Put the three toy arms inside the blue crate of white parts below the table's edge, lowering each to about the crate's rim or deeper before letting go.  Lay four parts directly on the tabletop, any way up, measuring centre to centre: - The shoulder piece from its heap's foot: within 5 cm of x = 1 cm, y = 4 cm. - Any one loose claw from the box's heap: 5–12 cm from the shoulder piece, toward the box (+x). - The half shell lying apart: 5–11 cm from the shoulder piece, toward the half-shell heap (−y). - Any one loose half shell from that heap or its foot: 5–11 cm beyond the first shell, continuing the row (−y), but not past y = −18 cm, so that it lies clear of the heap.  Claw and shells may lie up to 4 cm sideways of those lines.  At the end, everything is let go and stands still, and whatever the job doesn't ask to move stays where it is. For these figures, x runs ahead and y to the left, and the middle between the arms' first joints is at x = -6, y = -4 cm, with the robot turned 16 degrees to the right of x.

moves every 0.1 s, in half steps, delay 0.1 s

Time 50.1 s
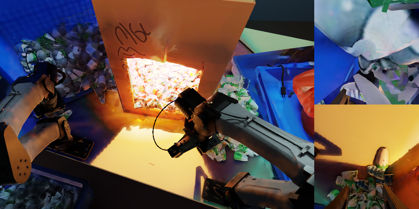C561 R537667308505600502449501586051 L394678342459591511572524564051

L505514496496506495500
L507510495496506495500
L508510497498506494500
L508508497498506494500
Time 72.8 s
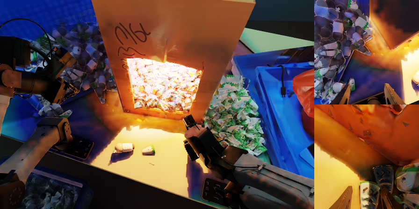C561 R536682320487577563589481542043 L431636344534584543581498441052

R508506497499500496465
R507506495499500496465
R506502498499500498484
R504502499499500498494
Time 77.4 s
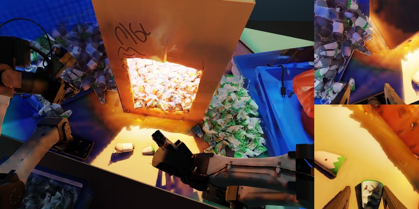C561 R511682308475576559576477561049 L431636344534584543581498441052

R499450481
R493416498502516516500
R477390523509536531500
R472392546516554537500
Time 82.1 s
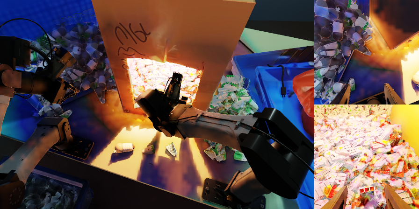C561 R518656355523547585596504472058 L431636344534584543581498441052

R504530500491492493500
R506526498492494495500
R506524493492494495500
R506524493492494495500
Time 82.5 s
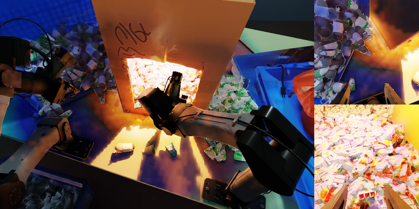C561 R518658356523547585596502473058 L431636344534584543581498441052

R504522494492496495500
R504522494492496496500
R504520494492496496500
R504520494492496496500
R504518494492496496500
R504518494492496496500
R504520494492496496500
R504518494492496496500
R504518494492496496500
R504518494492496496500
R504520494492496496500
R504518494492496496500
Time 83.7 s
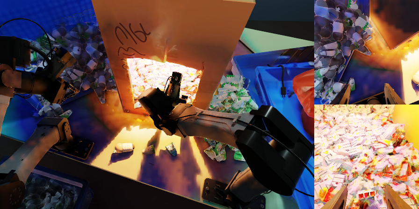C561 R518658356523548585596502473058 L431636344534584543581498441052

R505518496494496496500
R505516496494496496500
R507516495494498496500
R505516496495498498500
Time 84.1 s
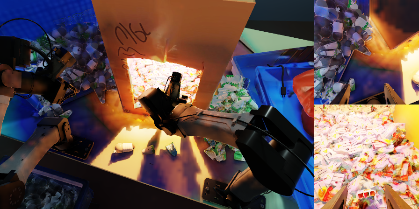C561 R518659356522548585597501474058 L431636344534584543581498441052

R504514494495498498500
R505516496495498498500
R505514496495498498500
R505514496495498498500
R504514494495498498500
R504516494495498498500
R504516494495498498500
R504514494495498498500
R504514494495498498500
R502514495495498498500
R504514494495498498460
R502514495495498498460
R503514497495498498472
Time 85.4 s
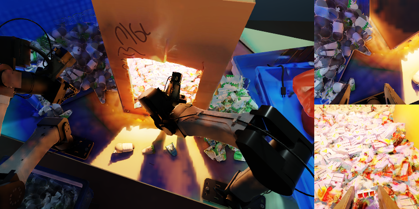C561 R519659356523548585596501474030 L431636344534584543581498441052

R503514497495498498485
R502514495495498498485
R503514497495498498485
R503492497
R502470495495498498490
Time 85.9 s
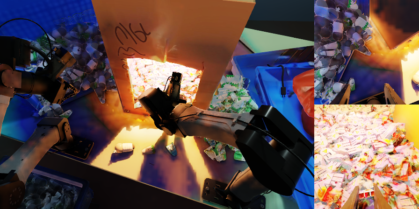C561 R519659356523548585596501474023 L431636344534584543581498441052

R500442494
R496416495501496504490
R475420456496484508490
R453434419490472512490
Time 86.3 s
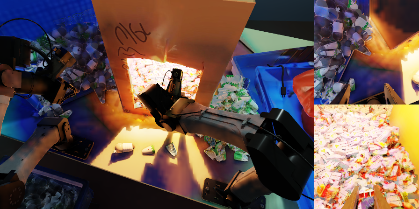C561 R521654354525552582597493475023 L431636344534584543581498441052

R428456386482458515490
R418472375477454519490
R417490390474450516490
R419502408471448513490
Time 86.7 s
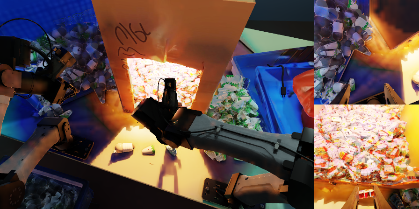C561 R512649336508561578600491497023 L431636344534584543581498441052

R426514431468442505490
R430520443465436498490
R430522453466430493490
R428520460466428493490
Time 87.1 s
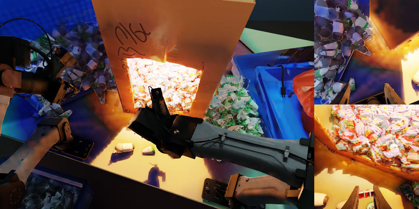C561 R503653325489574567597493524023 L431636344534584543581498441052

R423522471468426493490
R424526479467426491490
R420530485466424489490
R412530487467424491490
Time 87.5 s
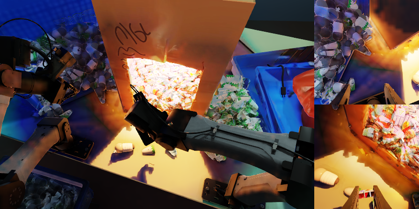C561 R494658322476585547584493554023 L431636344534584543581498441052

R397536504468426488490
R383542517470428488490
R392550525478442491490
R410554522483454495490
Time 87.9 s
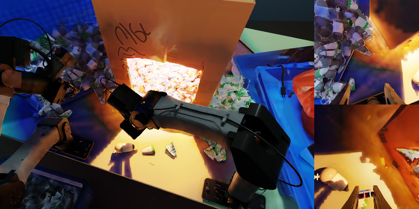C561 R479667325475594524562496578023 L431636344534584543581498441052

R444546510489470500490
R463538503493480505490
R477518500496488508490
R484504497496492508490
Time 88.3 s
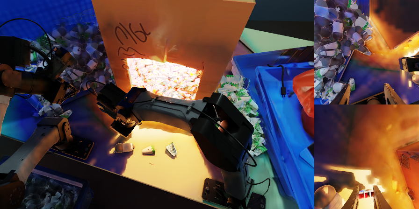C561 R471676327476596517551498586023 L431636344534584543581498441052

R492502495495494504490
R492502495495496504490
R492502495495496504490
R492502496495496504490
R492502496495496504490
R492502495495496504490
R492502495495496504490
R492502495495496504490
R492502495495496504490
R492502495495496504490
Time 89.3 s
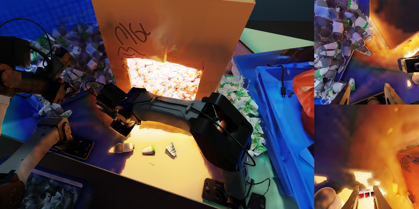C561 R470676327475595517550498587023 L431636344534584543581498441052

R492502496497496503490
R495502498
hold
hold
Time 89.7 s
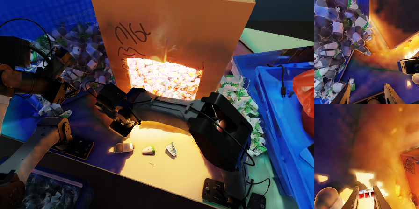C561 R470676327474595515549500587023 L431636344534584543581498441052

hold
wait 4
R500500500500500500528
R502500499500500500528
R500500500500500500518
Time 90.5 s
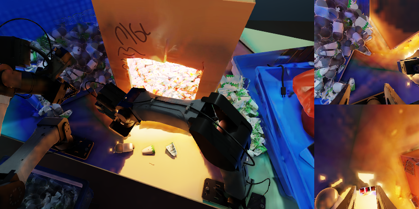C561 R469676327473595515548500588040 L431636344534584543581498441052

hold
R506474498
R509448497
R532410482501502504500
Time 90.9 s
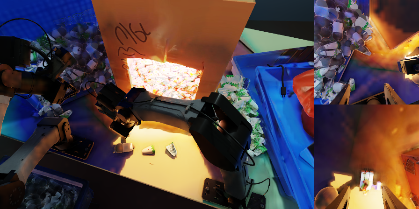C561 R471676326475596513548500588049 L431636344534584543581498441052

R542374476507504512500
R574370458511506517500
R604398441510510516500
R627434428506512511500
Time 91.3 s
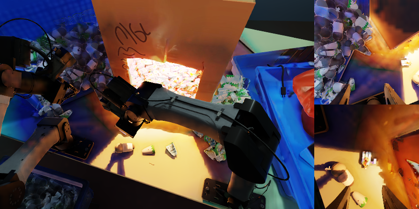C561 R480661321471595516549500587049 L431636344534584543581498441052

R631448426505514509500
R630448431505516509500
R626446432508516510500
R607454444508516510500
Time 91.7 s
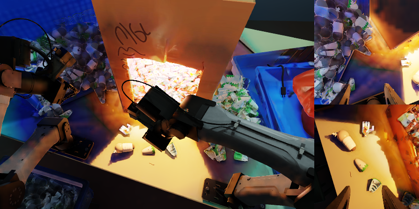C561 R501651308468593519552501585049 L431636344534584543581498441052

R592464454507514508500
R558484477503512503500
R533498492502510499500
R515506501501508497500
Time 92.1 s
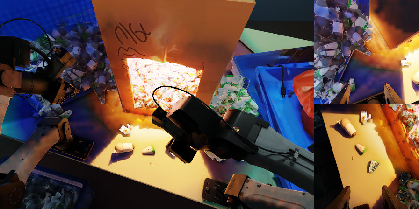C561 R513645301463590523555502583049 L431636344534584543581498441052

R515508499500508496500
R515506499501506497500
R513506500501506497500
R513504500501506497500
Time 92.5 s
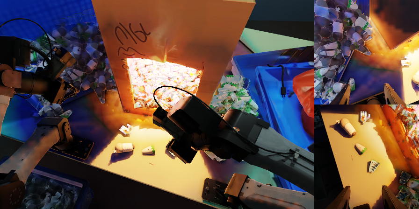C561 R514645301463590523556502583049 L431636344534584543581498441052

R513504500501506497500
R513504500501506497500
R513502500501506497500
R513504500501506497500
R513504500501506497500
R513504500501506497500
R513504500501506497500
R513504500501506497500
R511502500501506497500
R509500501
R504500500
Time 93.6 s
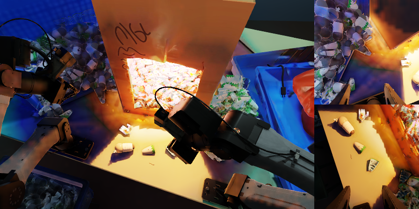C561 R515646301465591523558502582049 L431636344534584543581498441052

hold
hold
hold
hold
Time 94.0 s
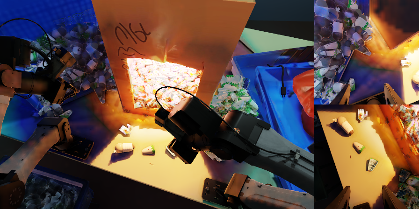C561 R515646301465591524558502581049 L431636344534584543581498441052

hold
hold
hold
hold
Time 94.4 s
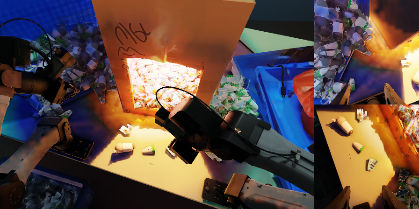C561 R515646301465591524559501581049 L431636344534584543581498441052

hold
hold
hold
hold
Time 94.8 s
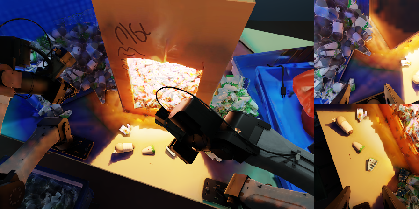C561 R515646301465591524559501581049 L431636344534584543581498441052

hold
hold
hold
hold
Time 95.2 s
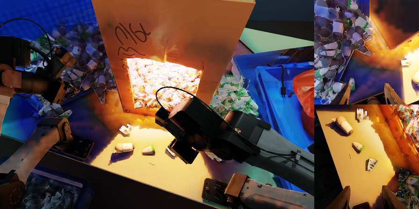C561 R515646301465591524559501581049 L431636344534584543581498441052

done
